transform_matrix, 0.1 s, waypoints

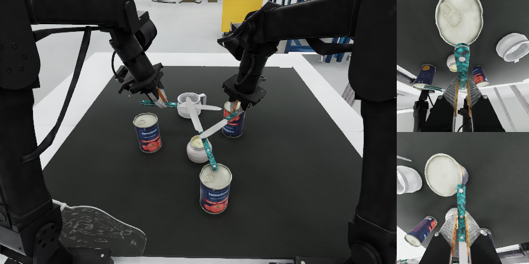R 384 -92 141, 16 11 -98, -61 -77 -19, 12. L 368 118 179, 4 -39 -92, 99 -9 9, 12. Camera -123 -1 491, 76 3 -65, 4 -100 0
right matrix: 0.779 -0.607 0.159 0.384 -0.625 -0.772 0.114 -0.092 0.054 -0.189 -0.981 0.141; gripper: 0.012
left matrix: 0.118 0.992 0.044 0.368 0.916 -0.091 -0.391 0.118 -0.384 0.086 -0.919 0.179; gripper: 0.012

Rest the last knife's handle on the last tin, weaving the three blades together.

right matrix: 0.785 -0.606 0.126 0.388 -0.619 -0.777 0.116 -0.086 0.028 -0.169 -0.985 0.135; gripper: 0.000
left matrix: 0.120 0.992 0.047 0.368 0.915 -0.092 -0.392 0.118 -0.385 0.090 -0.919 0.178; gripper: 0.000
